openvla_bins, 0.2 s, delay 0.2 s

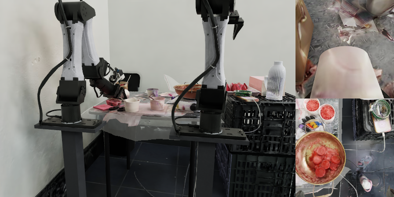R 286 -242 851, 10 77 63, 98 2 -19, 92. L -140 -6 1100, 50 44 74, 79 11 -60, 64. Camera 248, 0 -98 -21

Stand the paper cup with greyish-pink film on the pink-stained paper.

128 128 128 128 128 128 255 128 128 128 128 128 128 168
